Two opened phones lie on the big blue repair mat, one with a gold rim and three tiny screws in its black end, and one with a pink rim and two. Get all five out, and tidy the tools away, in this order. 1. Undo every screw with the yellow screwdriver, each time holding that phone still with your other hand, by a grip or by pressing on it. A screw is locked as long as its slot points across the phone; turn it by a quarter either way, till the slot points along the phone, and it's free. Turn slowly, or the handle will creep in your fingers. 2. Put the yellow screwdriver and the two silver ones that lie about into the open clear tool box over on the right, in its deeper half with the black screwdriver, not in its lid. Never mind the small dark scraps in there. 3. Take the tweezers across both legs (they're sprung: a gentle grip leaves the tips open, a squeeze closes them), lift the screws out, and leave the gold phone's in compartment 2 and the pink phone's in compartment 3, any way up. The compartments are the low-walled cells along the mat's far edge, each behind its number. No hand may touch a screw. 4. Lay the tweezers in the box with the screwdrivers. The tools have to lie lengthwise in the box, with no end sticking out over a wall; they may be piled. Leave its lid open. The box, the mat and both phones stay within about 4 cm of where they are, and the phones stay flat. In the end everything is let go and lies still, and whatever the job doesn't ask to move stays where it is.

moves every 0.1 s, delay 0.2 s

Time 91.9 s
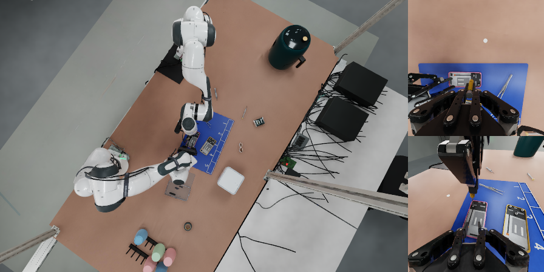C583 R474847277515570570598500480030e392709218 L479833295500600500541500591015e487710402

R497499499 L500497503
R497500499 L500497502
R496501499 L500497502
R496502499 L500498501
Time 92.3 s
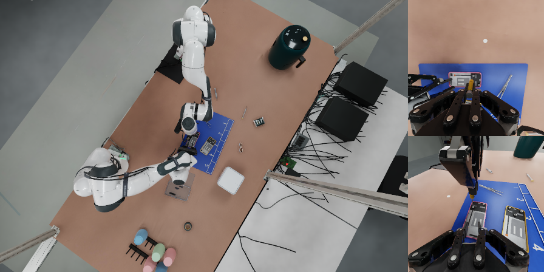C583 R475846277515570570598499480030e392709218 L479833296500600500541500591015e488709402

R496502499 L501498501
R496502499 L501498502
R496502499 L501498502
R496502499 L500498502
R496502499 L500498501
R497502499 L500498501
R498501499
hold
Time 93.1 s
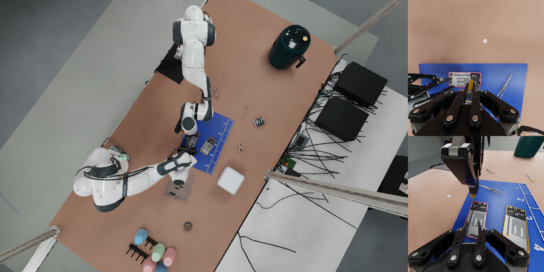C583 R474846277514570570598500480030e391708218 L479833296500600500541500591015e488709402

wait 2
R501504499 L501501501
R501507500 L501502501500499500490
R501510500 L501503501
R501513500 L501504501500498500490
R502515500 L501504500
R503518500 L501504500500497500490
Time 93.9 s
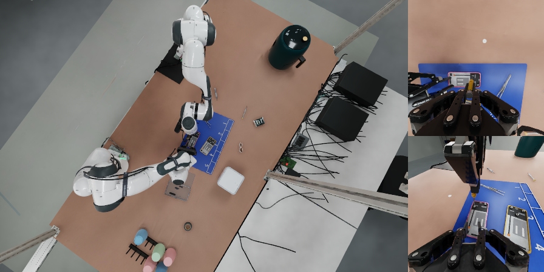C583 R473847277514570570598500481030e391708218 L479833296500600500541500591015e488709402

R504518500 L501504499500497500490
R505518500 L501504499500497500490
R506517501 L500503498
R507517501 L500504498
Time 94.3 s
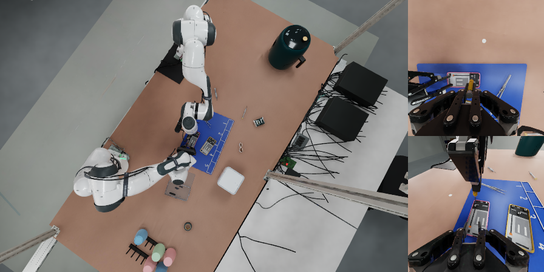C583 R472848277513570570598501481030e392709218 L479833297500600500541500591015e488709402

R507516501 L500504498
R508516501 L500504498
R508516501 L500504497
R509516501 L500504497
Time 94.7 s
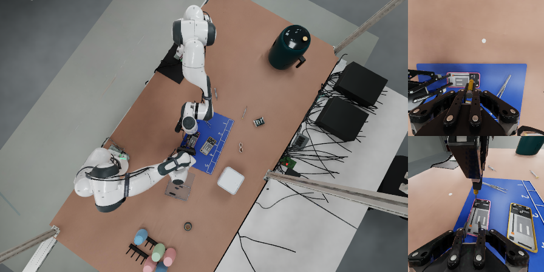C583 R472849277513571570598501481030e392709217 L479834297500600500541500591015e488709402

R509515501 L500504497
R510513501 L500504497
R510512501 L500504497
R510512501 L500504497
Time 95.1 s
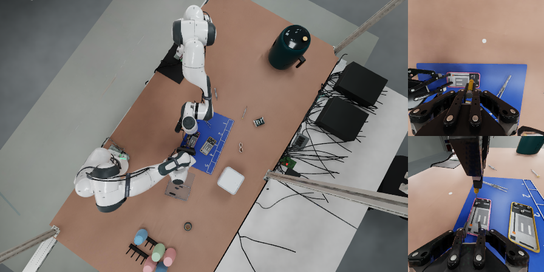C583 R471850277513571570598501481030e393710217 L479834297500600500540500592015e488709402

R510512501 L499504497
R510512501 L499504497
R510512501 L499502498
R510512501 L499501498
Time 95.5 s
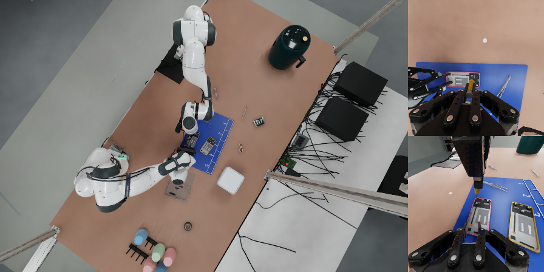C583 R471851277513571570598501481030e393710217 L479835297500600500539500592015e488709402

R510511502 L499499497
R508508502 L499498497
R506504502 L499498497
R502504501 L499498497
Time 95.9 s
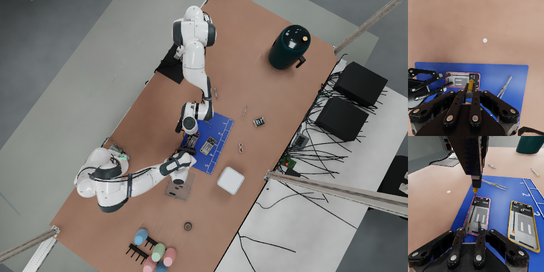C583 R473852276514571569598500481030e394712216 L479835297500600500539500592015e488709402

R501504501 L499498497
R501504501 L499498498
R501504501
R501504501
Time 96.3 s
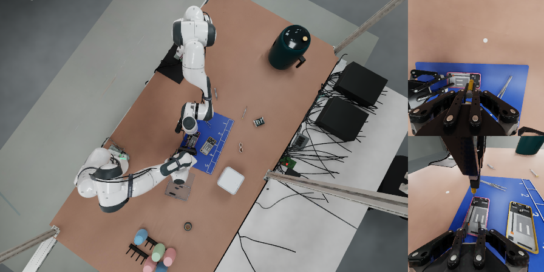C583 R474852277514571570598500481030e395712216 L479835297500600500539500592015e488709402

R501504501
R500504500
R500504500
R500504500
R500504500
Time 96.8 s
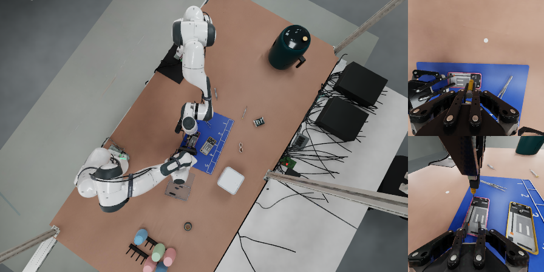C583 R474852277514571570598500481030e395712216 L479835296500600500539500592015e488710402

R500504500 L501500501
R500504500 L501501502
R500504500 L502501502
R499504500 L502501503
R499504500 L502500503
R499504500 L501500503
R499504500 L501500502
R499504500 L501500502
R499504500 L501500502
R499504500 L501500502
R499504500 L500500502
R499504500 L500500502
R499504500 L500500502
R499504500 L500500502
R499504500 L500500502
R499504500 L500500502
R499504500 L500500502
R499504500 L500500502
R499504500 L500500502
R499504500 L500500502
R499504500 L500500502
R499504500
R499504500
R499504500 L501500502
R499504500
R499504500
R499504500
R499504500
R499504500
R499504500
R499504500
R499504500
R499504500
R499504500
R499504500
R499504500
R499504500
R499504500
R499504500
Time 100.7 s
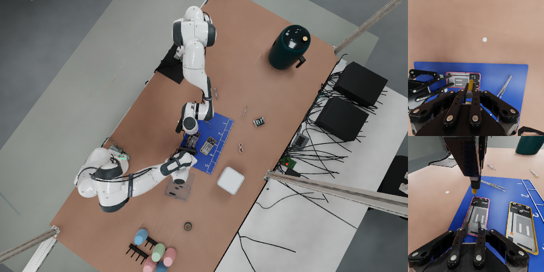C583 R474852277514571570598499481030e395712216 L480836297500600501539499592015e488710402

R499504500
R499504500
R499504500
R499504500
R499504500
R499504500 L499500499
R499504500
R499504500
R499504500
R499504500
R499504500
R499504500
R499504500
R499504500
R499504500
R499504500
R499504500
R499504500
R499504500
R499504500
R499504500
R499504500
R499504500
R499504500
R499504500
R499504500
R499504500
R499504500
R499504500
R499504500
R499504500
R499504500
R499504500
R499504500
R499504500
R499504500
R499504500
R499504500 L500501500
R499504500
R499504500 L500502500
R499504500 L500502500
R499504500 L500503500
R499504500 L500503500
R499504500 L500504500
R499504500 L500504500
R499504500 L500504500
R499504500 L500504500
R499504500 L500504500
R499504500 L500504500
R499504500 L500504500
R499504500 L500503499
R499504500 L500502499
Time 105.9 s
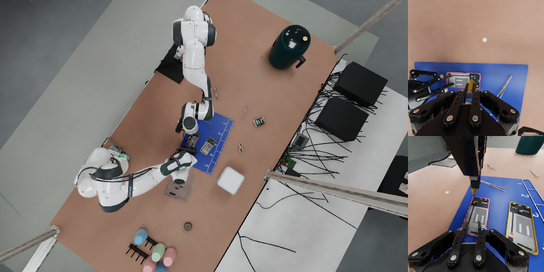C583 R474852277514571570598499481030e395712216 L480836297500600500539500592014e488709402

R499504500
R499504500
R499504500
R499504500
R499504500
R499504500
R499504500 L501500500500498500490e500500500
R499504500 L501500500500496500490e500500500
R499504500 L501500500500492500490e500500500
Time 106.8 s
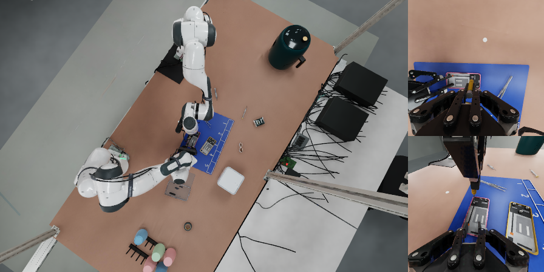C583 R474852277514571570598499481030e395712216 L480836297500600500539500592014e488710401

R499504500 L501500500500488500490e500500500
R499504500 L501500501500484500490e500500500
R499504500 L501500501500480500490e500500500
R499504500 L501500501501476500490e500500500
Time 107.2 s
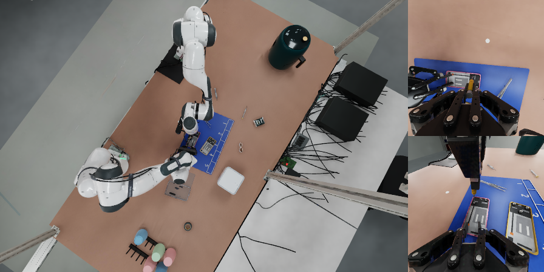C583 R474852277514571570598499481030e395712216 L480836297500600500531500595014e488710401

R499504500 L501500502501473500490e500500500
R499504500 L500500502501470500490e500500500
R499504500 L500500503501468500490e500500500
R499504500 L500500503501466500490e500500500
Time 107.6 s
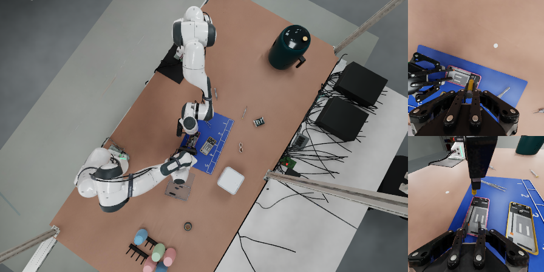C583 R474852277514571570598499481030e395712216 L480836297500600501506499600015e488710401

R499504500 L500500503501465500490e500500500
R499504500 L500500502501464500490e500500500
R499504500 L500500502501464500490e500500500
R499504500 L500500502501464500490e500500500
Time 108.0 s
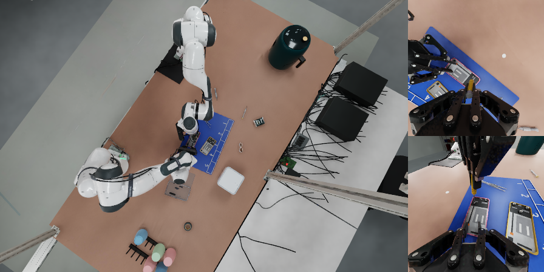C583 R474852277514571570598499481030e395712216 L480836298500600501470499595015e488710401

R499504500 L500500503501465500490e500500500
R499504500 L500500503501465501490e500500500
R499504500 L500500503502467501490e501500500
R499504500 L500500503502469500490e501500500
